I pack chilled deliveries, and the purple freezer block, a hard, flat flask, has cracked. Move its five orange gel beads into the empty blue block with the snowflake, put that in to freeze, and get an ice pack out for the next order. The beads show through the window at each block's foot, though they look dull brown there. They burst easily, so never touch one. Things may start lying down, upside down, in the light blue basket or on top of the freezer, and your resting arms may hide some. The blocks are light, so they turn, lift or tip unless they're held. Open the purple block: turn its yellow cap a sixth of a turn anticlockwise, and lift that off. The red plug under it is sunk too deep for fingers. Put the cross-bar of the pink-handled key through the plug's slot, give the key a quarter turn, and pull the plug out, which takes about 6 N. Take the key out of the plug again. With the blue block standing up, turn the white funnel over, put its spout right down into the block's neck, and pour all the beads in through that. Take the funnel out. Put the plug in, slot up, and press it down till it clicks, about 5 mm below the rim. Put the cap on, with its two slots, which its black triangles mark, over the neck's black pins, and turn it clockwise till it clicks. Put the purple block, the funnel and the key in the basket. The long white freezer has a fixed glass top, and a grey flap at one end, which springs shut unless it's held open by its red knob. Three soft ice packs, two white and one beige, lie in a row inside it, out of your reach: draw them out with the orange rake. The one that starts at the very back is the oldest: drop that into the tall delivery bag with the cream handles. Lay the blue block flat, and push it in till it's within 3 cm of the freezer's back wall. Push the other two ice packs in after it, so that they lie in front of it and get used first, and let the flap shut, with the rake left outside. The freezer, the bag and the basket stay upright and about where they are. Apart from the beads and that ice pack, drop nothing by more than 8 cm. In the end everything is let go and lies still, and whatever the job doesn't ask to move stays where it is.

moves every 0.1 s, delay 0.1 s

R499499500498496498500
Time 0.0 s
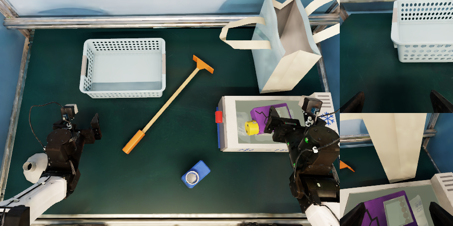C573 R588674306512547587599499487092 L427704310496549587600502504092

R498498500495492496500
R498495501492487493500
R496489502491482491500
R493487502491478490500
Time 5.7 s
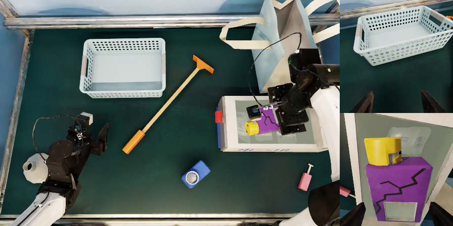C573 R583685303501600497484503599092 L443697303522544587596505474067

R498496504505500502500 L531491483501518502500
R498498503505500502500 L531487485502519502500
R498497503505500502500 L533483486503519502500
R498497503505500502500 L532481488503518502500
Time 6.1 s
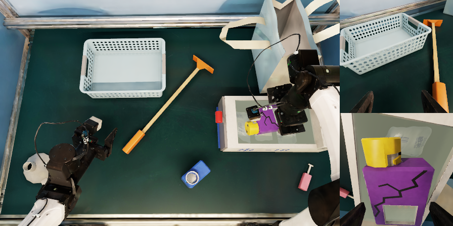C573 R583687303501600497484503599092 L452693298536542584590507458067

R498496504506500503500 L536476487505520502500
R498497504506500503500 L538474486506522502500
R498496504506500503500 L532478488505518501500
R498495504506500503500 L533478486505520501500
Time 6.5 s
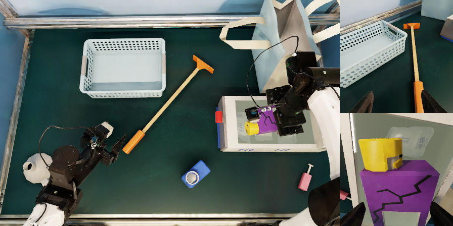C573 R583689303500600497484503599092 L462688294550540577581511442067

R498495504506500503500 L536476485505521501500
R498494504506500503500 L531478487504518501500
R498495504506500503500 L534475486505519501500
R498495504506500503500 L535475484505521501500
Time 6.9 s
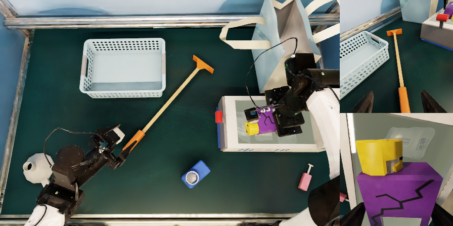C573 R583690303500600497483503599092 L471684290562538568569513429067

R498495503506500503500 L530478486505518501500
R498495503506500503500 L531482490505516501500
R499495504506500503500 L534488494504515501500
R499498504506500502500 L531493500503511500500
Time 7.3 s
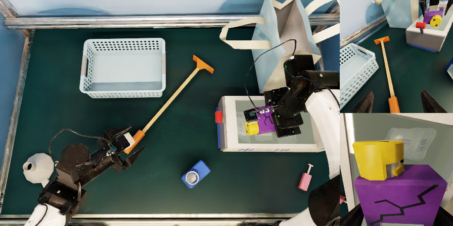C573 R583692303499600497483503599092 L480680286572537559557517419067

R499501505506500502500 L524496506502507500500
R499503504505500502500 L514492507503503499500
R499502505506501502500 L509486507505502498500
R499499506506501502500 L507483506506501497500
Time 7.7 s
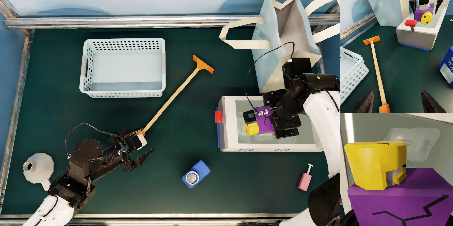C573 R583695303499600497483503598092 L485683286575540552551515415067

R500496505505501502500 L506483506505501498500
R501492505504500501500 L505485505505501498500
R502491504503500500500 L505486505504501498500
R502491504 L504489503503501499500
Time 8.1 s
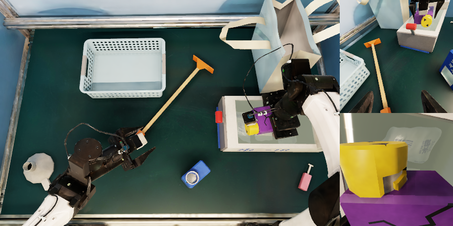C573 R583696303499600498483502598092 L486681287576538553551517415067

R502491504503500500500 L503493502
R502492503503500500460 L502497501
R502492503503500500460
R502493502502501500460
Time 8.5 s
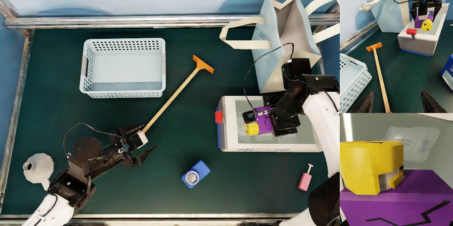C573 R583695303499600498482502598080 L487678288576536553550519415067

R501493502502501500460
R501493502502500500460
R499485500502500501490
R498476499502501502490
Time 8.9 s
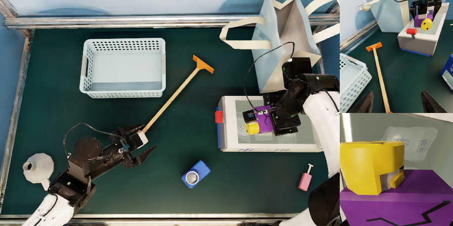C573 R583695304499600499482501598080 L487678288576536553550519415067

R492466493503501503490
R486462485504502505490
R476468475503501507490
R467476469503501509490
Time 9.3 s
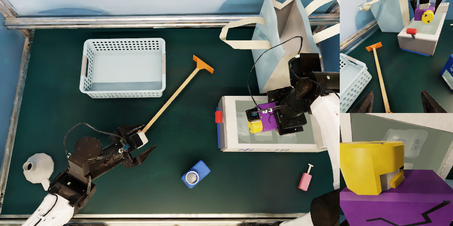C573 R582685303498600504482496598080 L487678288576536553550519415067

R463486469501500510490
R459491474502499512490
R457490483504499513490
R454487488507499514490
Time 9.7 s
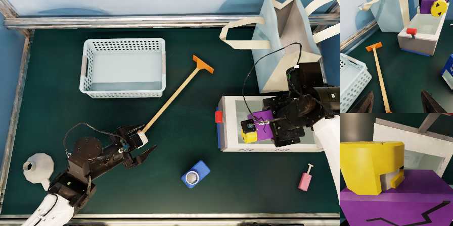C573 R573677294492599509480490597080 L487678288576536553550519415067

R451485491508497514490
R450485493509496514490
R450486494509496514490
R463493497506498511490
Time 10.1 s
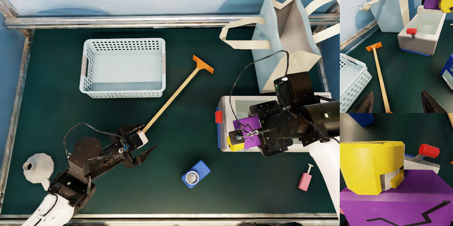C573 R560671289482597515475480595080 L487678288576536553550519415067

R463492505504499511490
R460491512504499511490
R451488516504498513490
R456488518504499512490
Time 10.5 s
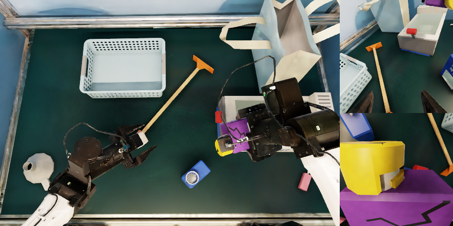C573 R550668287475595519472475593080 L487678288576536553550519415067

R455492519501500513490
R452496518499500514490
R445497517498499516490
R455498514498500514490
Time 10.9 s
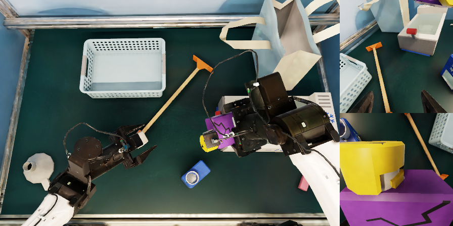C573 R539665290467592519472471592080 L487678288576536553550519415067

R455503515496499514490
R453507516495498514490
R445512518493496515490
R446522519493492514490
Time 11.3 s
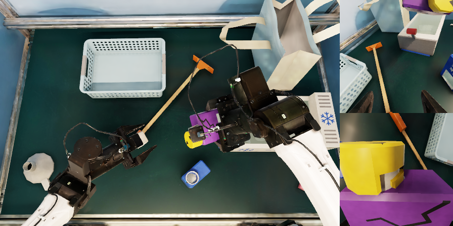C573 R528666292459590514472473592080 L487678288576536553550519415067

R451527520494490513490
R456529520495489512490
R462531521497487510490
R466531523499487508490
